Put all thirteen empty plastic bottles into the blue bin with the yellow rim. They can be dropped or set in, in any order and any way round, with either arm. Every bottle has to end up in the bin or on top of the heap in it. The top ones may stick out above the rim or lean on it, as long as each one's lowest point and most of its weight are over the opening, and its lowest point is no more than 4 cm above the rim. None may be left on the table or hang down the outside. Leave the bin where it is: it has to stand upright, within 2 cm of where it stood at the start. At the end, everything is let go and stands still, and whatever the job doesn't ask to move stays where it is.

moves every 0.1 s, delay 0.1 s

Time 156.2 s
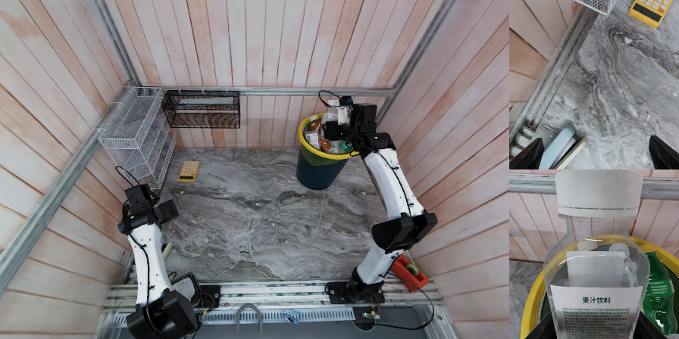C551 R574626412486548587599501516057 L409676339476585547588499547090

R506472505512502505490
R505473505511502504490
R502476502510501503490
R500477500508500502490
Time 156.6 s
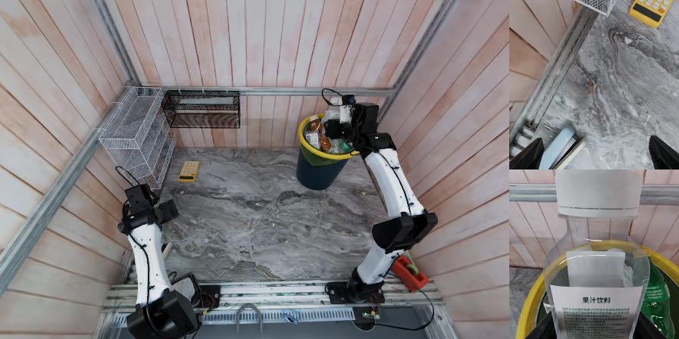C551 R576624414487544589599503513057 L409676339476585547588499547090

R500481499506500501490
R500486498504500501490
R500490498
R500492498
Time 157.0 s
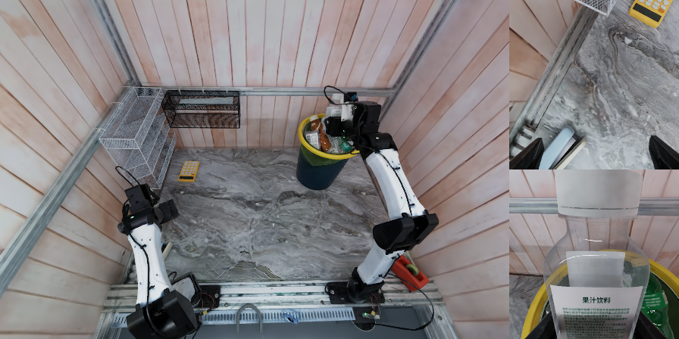C551 R576621414486539591599504513057 L409676339476585547588499547090

R500494498
R500497499
R500498499
hold
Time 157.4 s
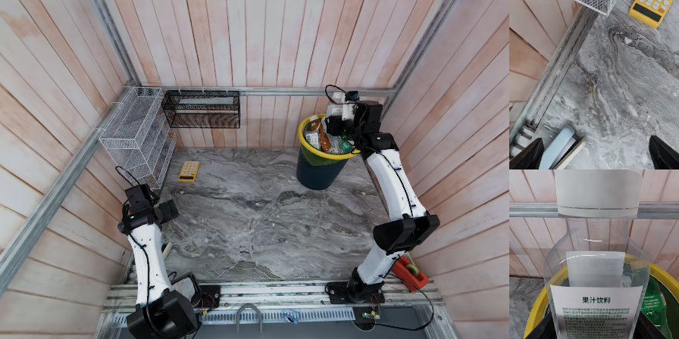C551 R576619414486538591599504513057 L409676339476585547588499547090

hold
hold
hold
hold
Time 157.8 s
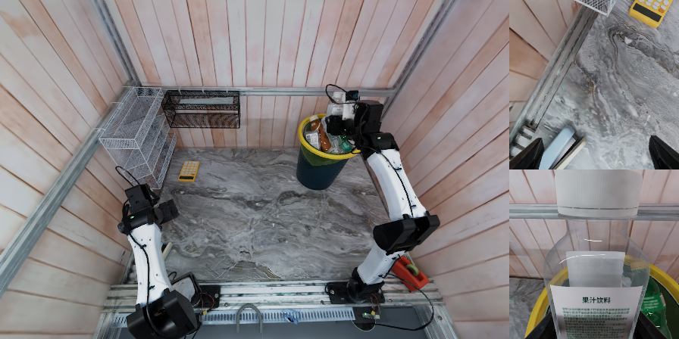C551 R576619414486537592599504513057 L409676339476585547588499547090

hold
R500514501
R501527502498500499490
R501536503497500499490
R501539506497500499490
R501530507
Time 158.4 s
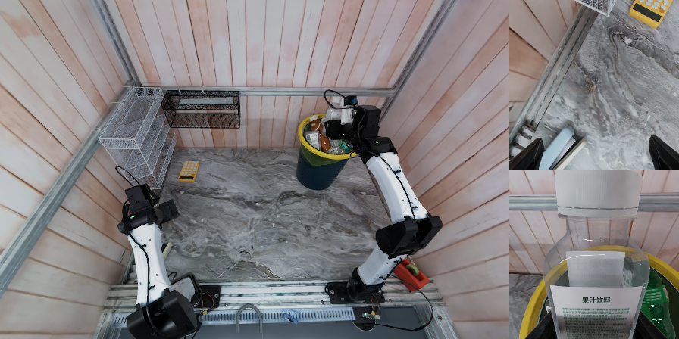C551 R576625413486539591599504513057 L409676339476585547588499547090

R501523506
R502515504499501499534
R503513502499501499534
R503509497498501499529
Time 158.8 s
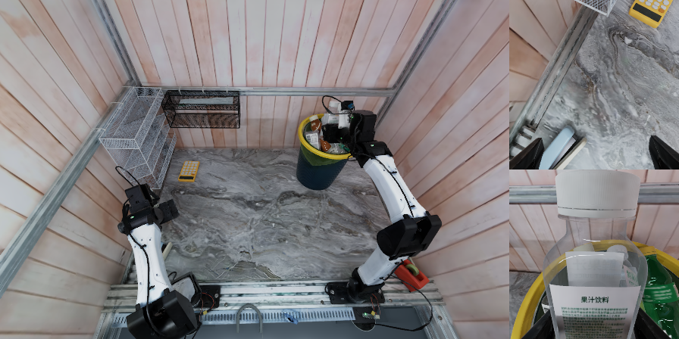C551 R576628414485539591599505514075 L409676339476585547588499547090

R504506492
R506490475
R508478460497501499500
R516481446493502498500
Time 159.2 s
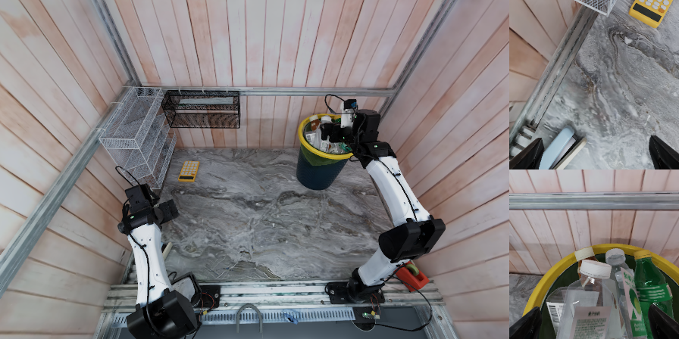C551 R576624410485537592599505514090 L409676339476585547588499547090

R524486439491504497500
R532500438488506496500
R535514439484507495500
R535528443481508494500
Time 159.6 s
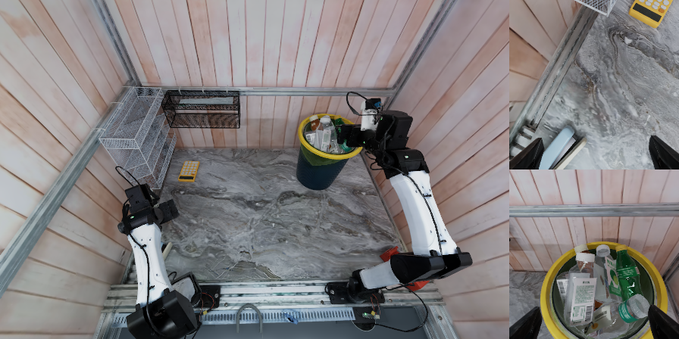C551 R584611390489535593599505510090 L409676339476585547588499547090

R535538447479508494500
R531543455479507494500
R528545461479507494500
R517541478481504495500
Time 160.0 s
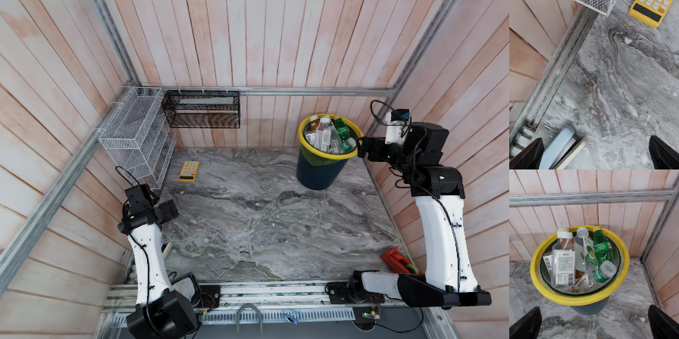C551 R595609372498542591600503501090 L409676339476585547588499547090

R508538491484502496500
R504535501486500497500
R503531505488500497500
R503529506489500497500
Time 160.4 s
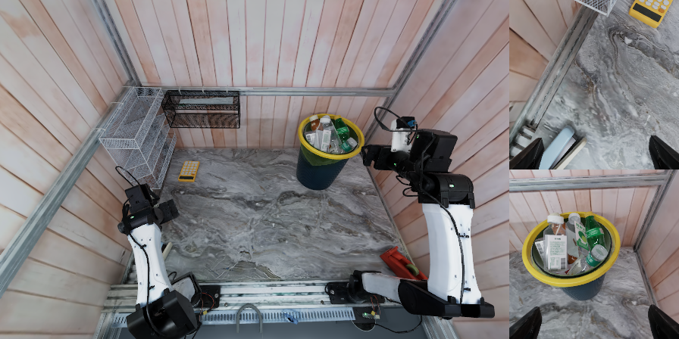C551 R598612366501547588600502498090 L409676339476585547588499547090

R502528506490500498500
R502525507491500498500
R501518505493500499500
R501509503497500499500
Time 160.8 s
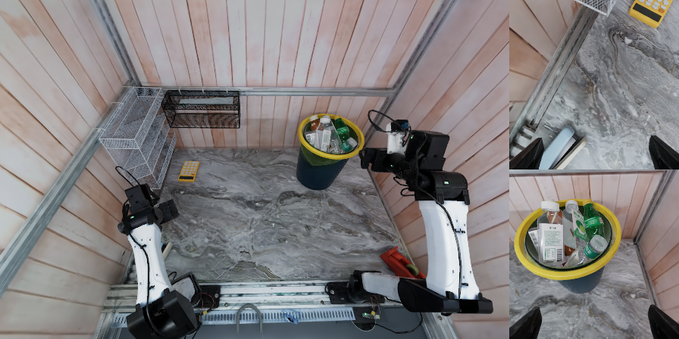C551 R598618367501554584600500499090 L409676339476585547588499547090

hold
R501498499
R500496499
R500495499
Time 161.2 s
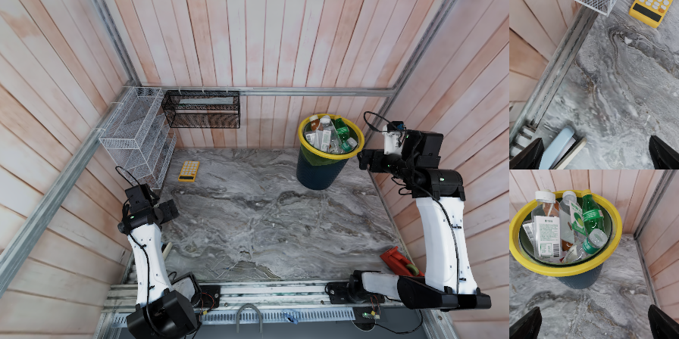C551 R598620368501556583600499499090 L409676339476585547588499547090

R500495499
R500495499
R500495499
R500495499
R499496500
R499497500
R499498501
R499498501
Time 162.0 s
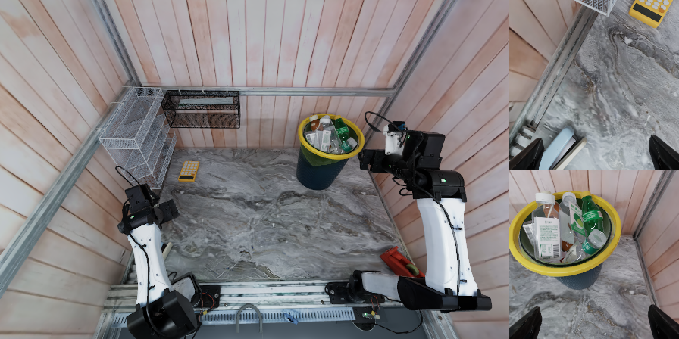C551 R598620368502556583600499499090 L409676339476585547588499547090

R499498501
R499498501
R499498501
hold
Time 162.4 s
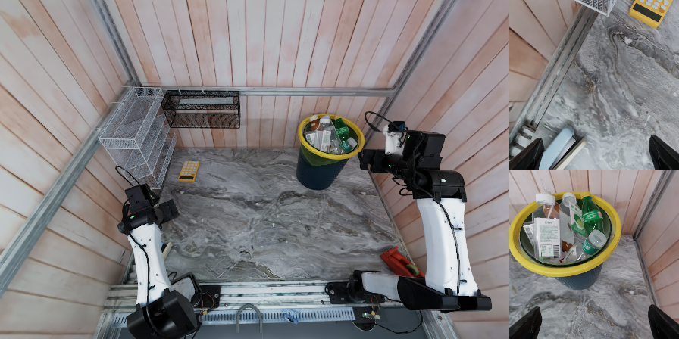C551 R598620368502556583600499499090 L409676339476585547588499547090

hold
hold
hold
hold
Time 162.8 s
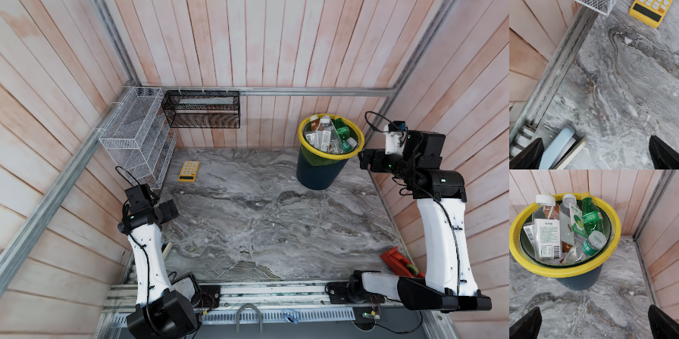C551 R598620368502555583600499499090 L409676339476585547588499547090

hold
hold
hold
hold
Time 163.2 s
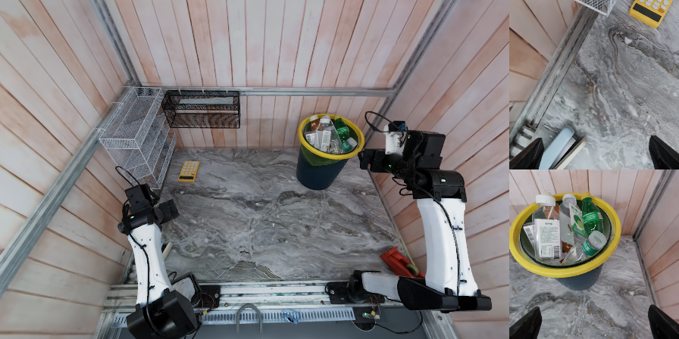C551 R598620368502555583600499499090 L409676339476585547588499547090

done
